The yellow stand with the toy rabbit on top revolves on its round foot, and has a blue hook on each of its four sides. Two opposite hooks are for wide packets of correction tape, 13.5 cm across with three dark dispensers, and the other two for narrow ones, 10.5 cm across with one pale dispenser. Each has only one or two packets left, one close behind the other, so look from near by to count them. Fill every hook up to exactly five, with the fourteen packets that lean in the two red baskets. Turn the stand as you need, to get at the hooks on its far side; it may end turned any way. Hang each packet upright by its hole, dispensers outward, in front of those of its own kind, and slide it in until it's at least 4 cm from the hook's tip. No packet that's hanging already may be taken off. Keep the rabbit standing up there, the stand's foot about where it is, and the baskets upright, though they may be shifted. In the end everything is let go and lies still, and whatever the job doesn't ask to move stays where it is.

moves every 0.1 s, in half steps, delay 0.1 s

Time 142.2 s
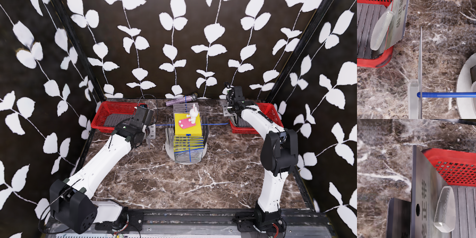C551 R575682418515574565598480500019 L464668372500576565600501499003

R495486503506498501500
R496486501 L496498501
R498486500 L496498501
R498486500 L498498502
R498486498
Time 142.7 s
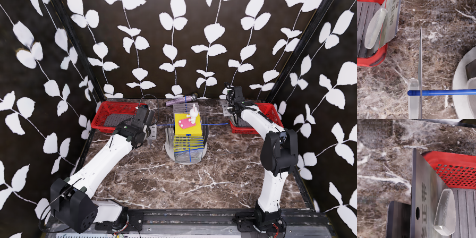C551 R575682419515574566598480500019 L464668372500576565600501499003

R498486498
R500488498 L498498502
R500490500
R502496500
hold
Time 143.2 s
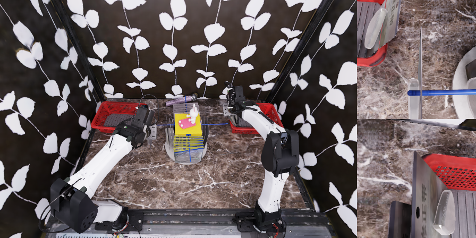C551 R575681418514573567598481500019 L464668372500576565600501499003

hold
hold
hold
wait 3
R508500500498500498500 L514502503
R518500502499500496500 L525504506502496500498
